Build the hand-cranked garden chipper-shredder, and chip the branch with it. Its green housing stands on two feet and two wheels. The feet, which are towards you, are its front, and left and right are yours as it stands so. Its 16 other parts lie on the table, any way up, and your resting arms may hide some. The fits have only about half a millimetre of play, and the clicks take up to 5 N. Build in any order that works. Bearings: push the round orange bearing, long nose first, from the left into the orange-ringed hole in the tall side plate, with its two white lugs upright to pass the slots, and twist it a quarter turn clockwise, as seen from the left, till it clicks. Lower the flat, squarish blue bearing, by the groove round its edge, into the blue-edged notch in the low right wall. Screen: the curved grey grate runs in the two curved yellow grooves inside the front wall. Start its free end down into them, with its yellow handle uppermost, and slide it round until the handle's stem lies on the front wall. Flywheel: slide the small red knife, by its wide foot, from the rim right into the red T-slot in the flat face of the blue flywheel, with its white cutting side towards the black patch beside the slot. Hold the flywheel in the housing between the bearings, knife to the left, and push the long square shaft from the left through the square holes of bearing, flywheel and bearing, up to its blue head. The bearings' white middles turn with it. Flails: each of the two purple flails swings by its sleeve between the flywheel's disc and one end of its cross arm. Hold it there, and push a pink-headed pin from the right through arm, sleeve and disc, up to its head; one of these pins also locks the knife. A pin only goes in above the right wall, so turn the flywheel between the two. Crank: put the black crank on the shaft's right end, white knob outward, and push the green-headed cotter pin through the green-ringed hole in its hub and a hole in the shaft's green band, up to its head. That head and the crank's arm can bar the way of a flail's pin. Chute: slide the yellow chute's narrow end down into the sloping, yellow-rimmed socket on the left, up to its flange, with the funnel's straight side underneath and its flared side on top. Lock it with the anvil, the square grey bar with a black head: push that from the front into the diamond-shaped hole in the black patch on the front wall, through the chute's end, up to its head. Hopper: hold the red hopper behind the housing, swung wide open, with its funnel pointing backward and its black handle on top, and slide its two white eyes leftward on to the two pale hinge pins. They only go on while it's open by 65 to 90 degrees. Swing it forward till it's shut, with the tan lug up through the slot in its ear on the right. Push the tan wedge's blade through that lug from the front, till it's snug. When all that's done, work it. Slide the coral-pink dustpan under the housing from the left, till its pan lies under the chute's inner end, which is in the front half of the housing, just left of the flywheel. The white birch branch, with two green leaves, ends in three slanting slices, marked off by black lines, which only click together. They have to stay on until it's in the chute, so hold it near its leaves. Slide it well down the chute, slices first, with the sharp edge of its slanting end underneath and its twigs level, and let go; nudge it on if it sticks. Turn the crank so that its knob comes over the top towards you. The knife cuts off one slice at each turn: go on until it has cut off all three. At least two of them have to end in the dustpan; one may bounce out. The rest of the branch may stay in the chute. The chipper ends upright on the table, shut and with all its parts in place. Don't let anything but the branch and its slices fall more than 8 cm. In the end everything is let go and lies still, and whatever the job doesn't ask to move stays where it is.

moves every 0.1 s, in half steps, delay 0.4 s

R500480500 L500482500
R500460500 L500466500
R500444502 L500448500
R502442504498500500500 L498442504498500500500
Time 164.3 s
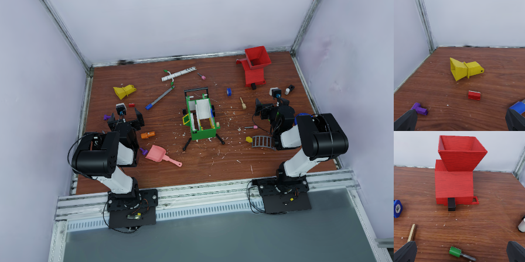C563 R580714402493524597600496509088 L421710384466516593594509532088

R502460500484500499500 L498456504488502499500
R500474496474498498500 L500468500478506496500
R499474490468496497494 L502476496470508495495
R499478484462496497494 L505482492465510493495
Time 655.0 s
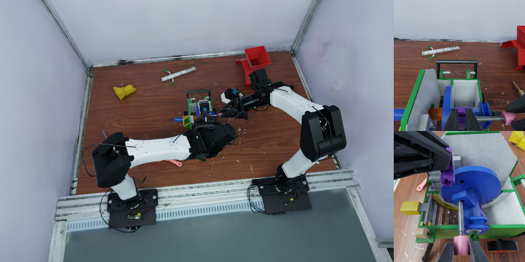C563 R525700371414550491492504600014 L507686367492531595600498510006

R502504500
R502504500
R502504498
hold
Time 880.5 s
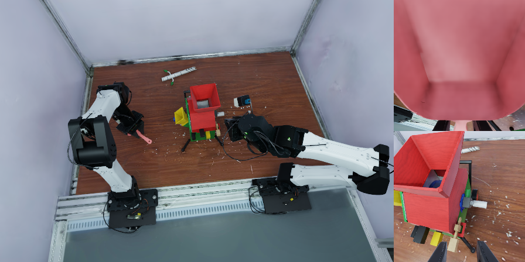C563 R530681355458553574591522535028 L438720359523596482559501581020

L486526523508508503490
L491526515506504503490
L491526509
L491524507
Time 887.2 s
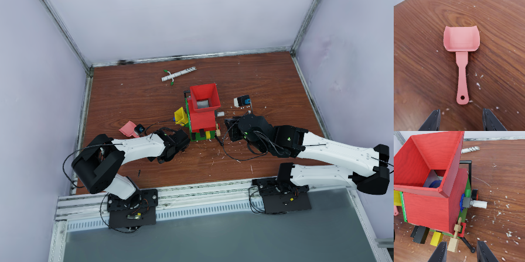C563 R530681355458553574591522535028 L445724352441561553567500574041

L479512514511500513500
L479512512507500513500
L477512512503500512500
L479512512501500512500
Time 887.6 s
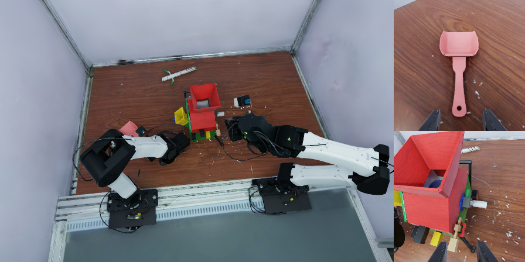C563 R530681355458553574591522535028 L443727355438555556566498575041

L481508508501502512500
L486508503499502512500
L486506499499502512500
L486504499499500512500
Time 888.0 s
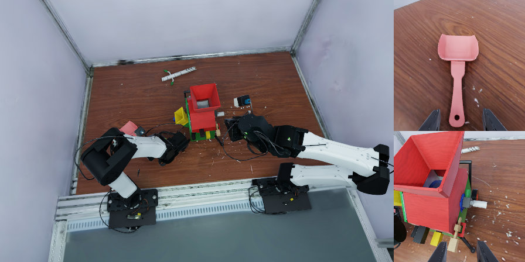C563 R530681355458553574591522535028 L442728356437553557566496575041

L486504497499500512500
L484504497499500512500
L486504497499500510500
L492502497499500506500
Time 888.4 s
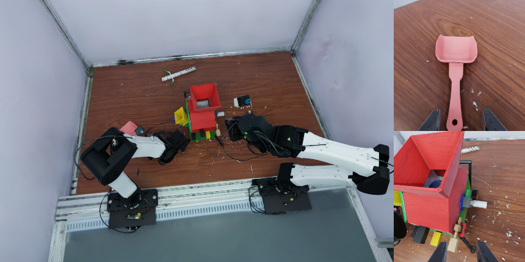C563 R530681355458553574591522535028 L442729358438552558566496575041

hold
hold
hold
hold
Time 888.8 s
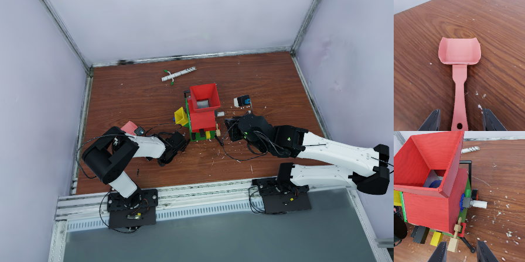C563 R530681355458553574591522535028 L440729357436550558566499575041

L491508507
L482514516500500502500
L483514514
L486512519
L492510521
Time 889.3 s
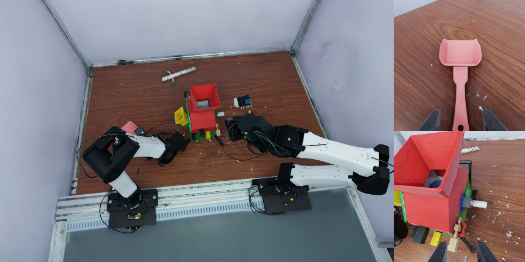C563 R530681355458553574591522535028 L440729357435549558566499575041

L490510521
L494510520
L496508520
L496508520
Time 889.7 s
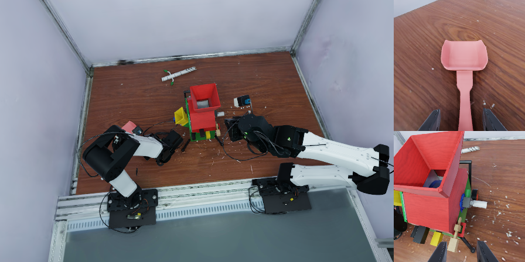C563 R530681355458553574591522535028 L436732359434549557566501575041

L494508518
L497508516
L501506512
L505504511
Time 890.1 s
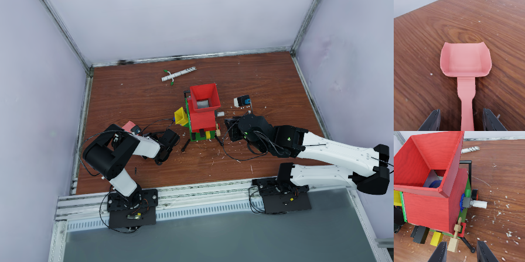C563 R530681355458553574591522535028 L433733361433548557566502575041

L507504507
L506504505
L506506503
L506506503
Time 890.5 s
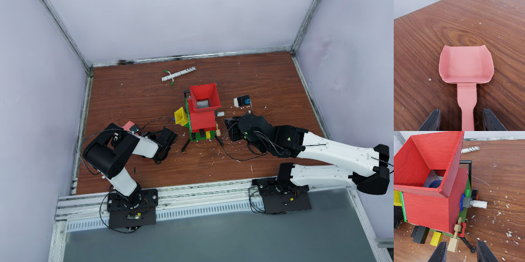C563 R530681355458553574591522535028 L432734362433548557566502575041

L504506502
L504506502
L504504500
L502504500
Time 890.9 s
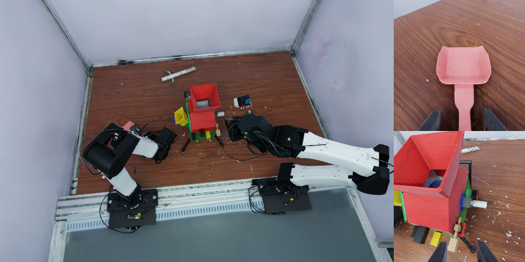C563 R530681355458553574591522535028 L432734362434547558566501575041

hold
L502500500502500500460
L500500500502500500460
L500500500502500500481
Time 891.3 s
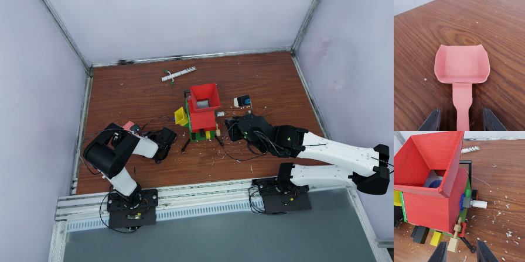C563 R530681355458553574591522535028 L433734363435549558566501575041

L500500500502500500481
L500500500500500502481
hold
hold
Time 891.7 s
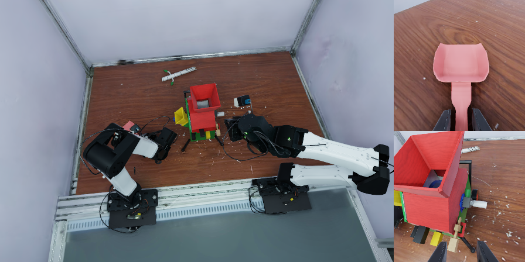C563 R530681355458553574591522535028 L433734363435549558567500575020

hold
hold
L500478498
L500456498
L500446500500508500490
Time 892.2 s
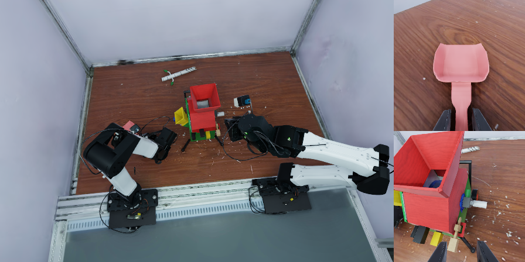C563 R530681355458553574591522535028 L433734363435548558566500575020

L504442504504516496490
L506444505502530498490
L504448500498542502490
L508446505498550502490
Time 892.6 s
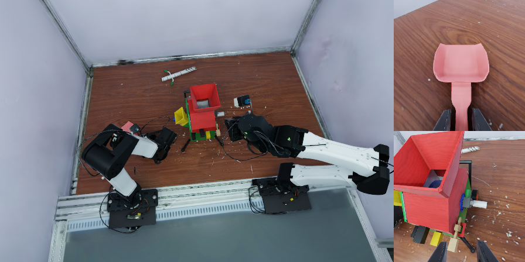C563 R530681355458553574591522535028 L432731362434548558567501574020

L515444509500554502490
L523448510500558502490
L527454509500562504490
L530460507500564504490
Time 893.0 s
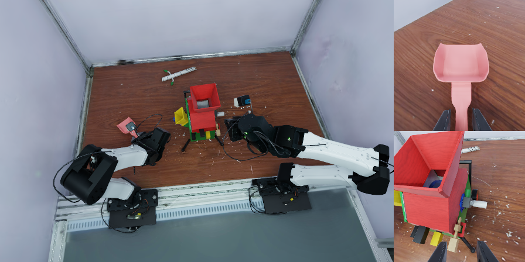C563 R530681355458553574591522535028 L432723361445549568577500563020

L532468505498566504490
L536478501497568506490
L540484498497570506490
L547492494497572506490
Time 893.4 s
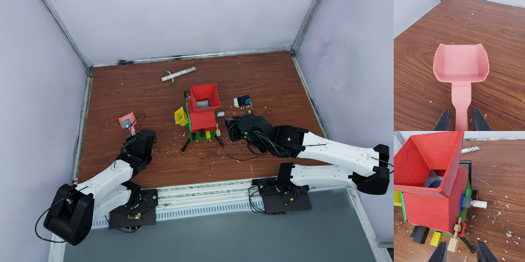C563 R530681355458553574591522535028 L432716361463548580590498543020

L551492495500572504490
L555498493502574502490
L557498493504574500490
L561498493508576501490
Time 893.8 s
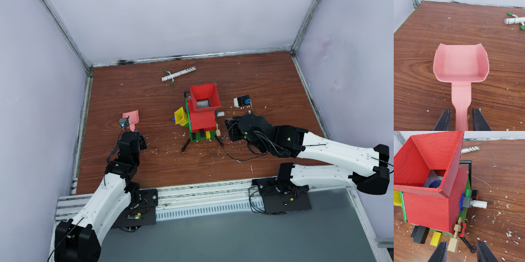C563 R530681355458553574591522535028 L433713360484548586598500519020

L565496494512578499490
L565500494512578499490
L563500494516578499490
L562496498520576500490
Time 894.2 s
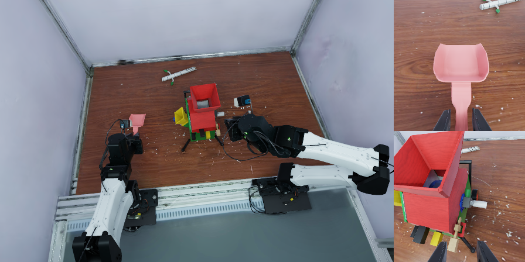C563 R530681355458553574591522535028 L435716359502553585600501497020

L560492501526576500490
L560490505528574501490
L555488509532572499490
L553482517534570499490
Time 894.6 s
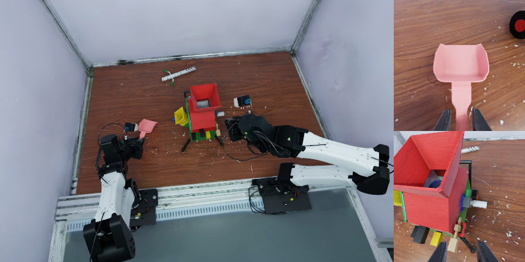C563 R530681355458553574591522535028 L441723356531558575593496464020

L548478522538568499490
L548484520534564499490
L553490517530564497490
L559492513526564496490
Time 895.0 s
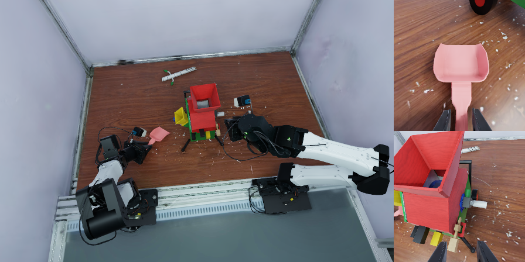C563 R530681355458553574591522535028 L449731353556558559577490437020

L557492511522560496490
L544488506518544496490
L540486504513536493490
L538486499509532493490
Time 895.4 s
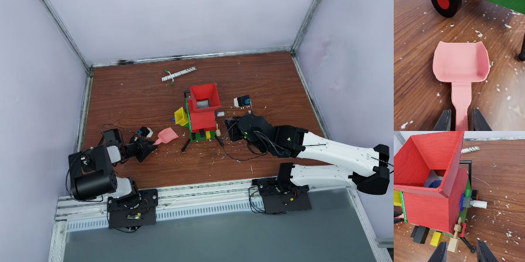C563 R530681355458553574591522535028 L456733355571554544556495417020

L538486499507532493490
L532486499505526492490
L528486499505516492490
L526486498503510492490
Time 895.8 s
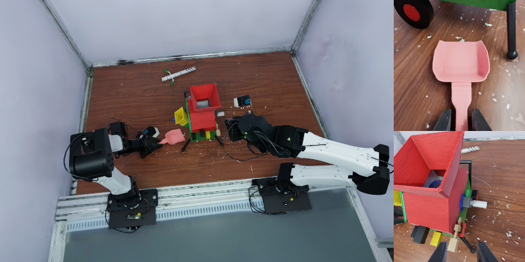C563 R530681355458553574591522535028 L461734357579553532538500407020

L526486500503506492490
L526486502503504492490
L522486506503502492490
L516486505503502492490
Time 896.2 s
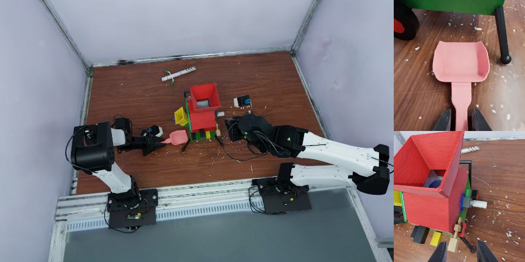C563 R530681355458553574591522535028 L465734357581553525529500404020

L510486505503500494490
L508488505503500494490
L508488503503502494490
L508488503503502494490
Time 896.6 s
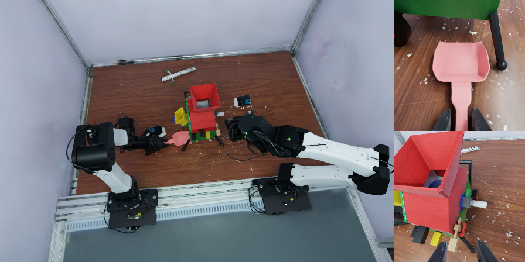C563 R530681355458553574591522535028 L468734357582552523527500404020

L506488501503502494490
L506488501503502494490
L506488503505502494490
L506488503505502494490
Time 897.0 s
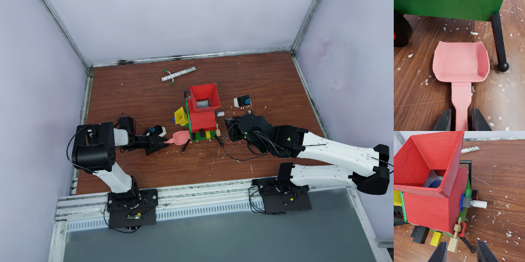C563 R530681355458553574591522535028 L468734357582552523527500404020

L504490502503502494490
L502492500
L500494500
hold
hold
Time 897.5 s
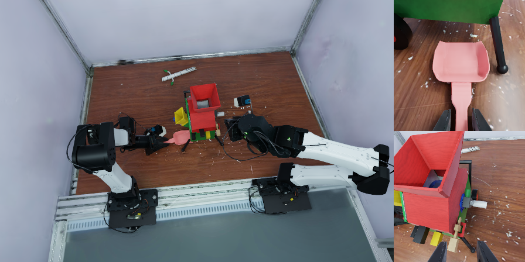C563 R530681355458553574591522535028 L468733357583551523527500404020

hold
hold
hold
hold
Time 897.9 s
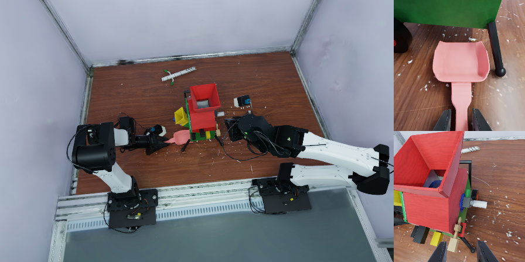C563 R530681355458553574591522535028 L469733357584549523526499404020

L500498504
L500498504
hold
hold
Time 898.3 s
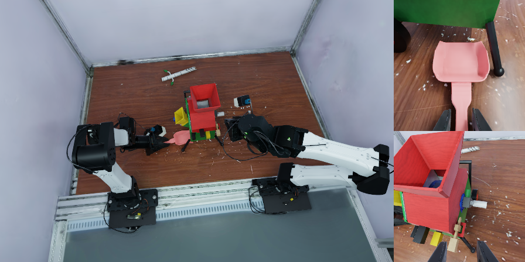C563 R530681355458553574591522535028 L469733357584549522526499403020

hold
L513502507500500504490
L529504515499500508490
L542506520499500510490
L544508524499496510490
L530508527499492508490
L524510526499490508490
L518512522497490506490
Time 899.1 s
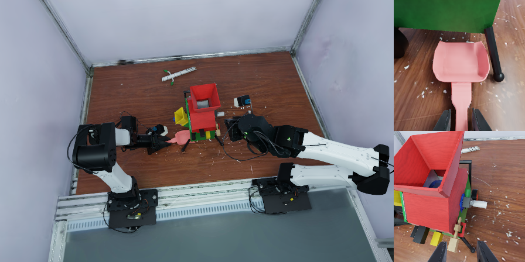C563 R530681355458553574591522535028 L473732357584550520523500403020

L518512520497492506490
L514514517497492506490
L513516515497492506490
L511520517497492506490
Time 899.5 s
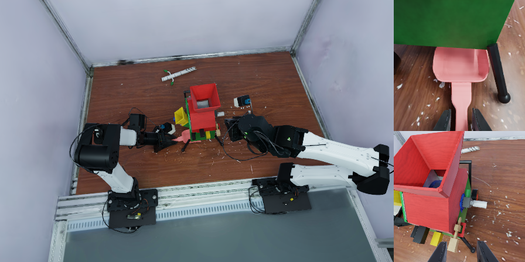C563 R530681355458553574591522535028 L479732359584551520522501403020

L511520515497492506490
L511522515497492506490
L505518514500492504490
L501518512500492504490
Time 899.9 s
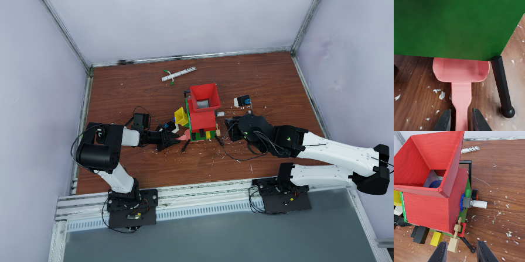C563 R530681355458553574591522535028 L482732360583552520523501403020

L497516512500494504490
L495518508499494506490
L495518506497494506490
L495518506497494506490
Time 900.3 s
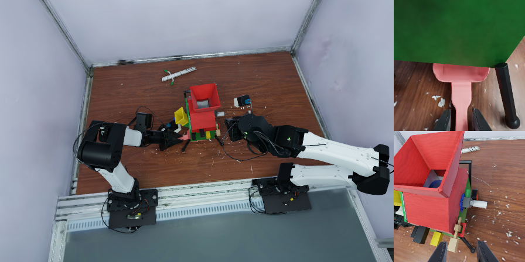C563 R530681355458553574591522535028 L483732361583551520524500403020

L496516504497496506490
L498512502
L500506500
L500504500
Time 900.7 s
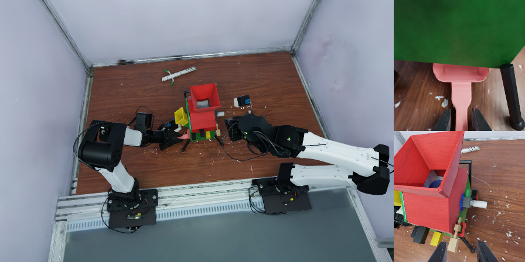C563 R530681355458553574591522535028 L483733362583552522525501403020

L498504498
L498504498
L498504498
L498504498
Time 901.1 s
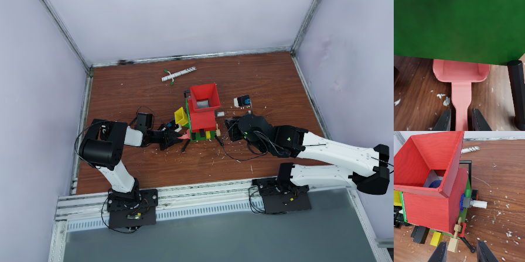C563 R530681355458553574591522535028 L483734362582553522526501403020

L498504498
L498504498
L498504498
L498504498
hold
L498502500
L498502500500500500515
L498502500500500500515
L500502498500500500514
L502494498
L502494498
L502494498
L502494498
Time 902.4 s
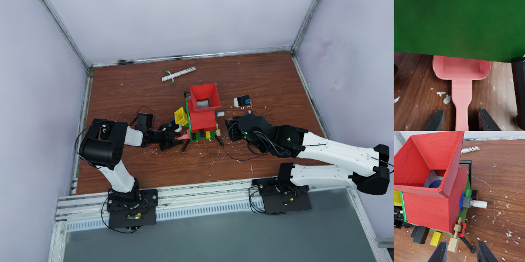C563 R530681355458553574591522535028 L483735362581554522526500404033

L502494498
L502494498
L502496498
L502496498
L502496498
L502496500
L502496500
L502496500
